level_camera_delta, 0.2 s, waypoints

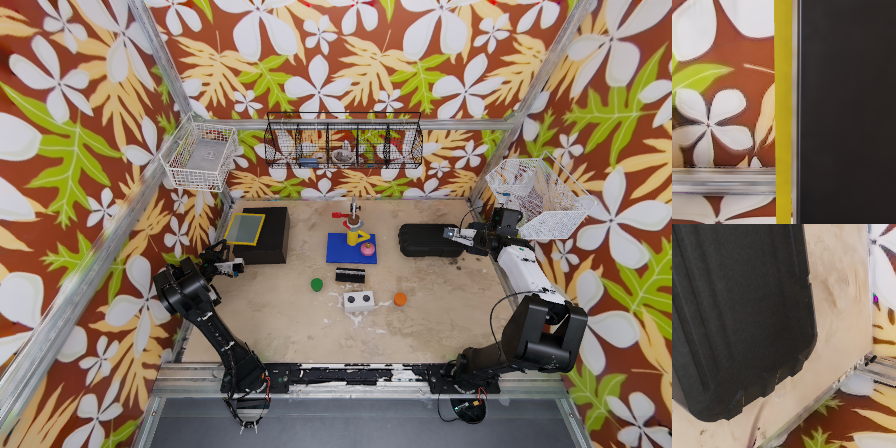R 446 723 531, 1 72 70, 18 -69 70, 40. L -420 797 547, 28 1 96, -1 100 0, 37. Camera 896, -1 78 63, 100 1 0

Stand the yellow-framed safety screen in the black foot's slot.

R500500499500500500499 L500501518499496500499
